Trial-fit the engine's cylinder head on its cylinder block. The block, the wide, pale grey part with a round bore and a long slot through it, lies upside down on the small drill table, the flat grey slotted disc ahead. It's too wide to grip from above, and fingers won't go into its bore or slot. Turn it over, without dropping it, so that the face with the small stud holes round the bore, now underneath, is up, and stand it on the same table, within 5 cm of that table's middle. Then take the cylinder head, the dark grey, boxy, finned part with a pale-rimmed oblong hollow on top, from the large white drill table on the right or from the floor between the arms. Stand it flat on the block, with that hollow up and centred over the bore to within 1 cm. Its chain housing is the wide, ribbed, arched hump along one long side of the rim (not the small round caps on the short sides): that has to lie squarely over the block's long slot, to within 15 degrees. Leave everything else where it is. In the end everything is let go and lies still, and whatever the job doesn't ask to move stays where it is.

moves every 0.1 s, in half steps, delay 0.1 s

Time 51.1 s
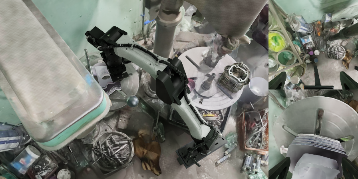C566 R481717364498600506542506409094 L393667268478589540587500549094

R477506477493500503500
R469510477494500501500
R464512478494500501500
R463514480494500501500
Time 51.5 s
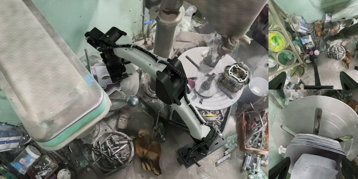C566 R480717363499600506542506409094 L393667268478589540587500549094

R471516483493500503500
R475518483493500503500
R478520486493500503500
R478520486493500503500
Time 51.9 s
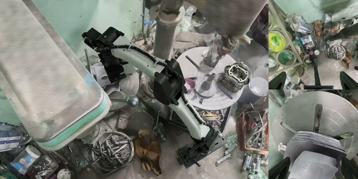C566 R478716363499600506542506409094 L393667268478589540587500549094

R478520486493500503500
R478520486493500503500
R478520486493500503500
R478518486495500504500
R478518486495500504500
R478518486495500504500
R478518486495500504500
R478518486495500504500
R478518486495500504500
R478518486495500504500
R478518486495500504500
R481512482500494507500
R484506477506488509500
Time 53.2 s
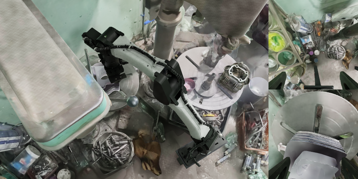C566 R478716363499600506542505409094 L393667268478589540587500549094

R488490471519474518500
R492472466534460525500
R494460462545452530500
R499450461551448532500
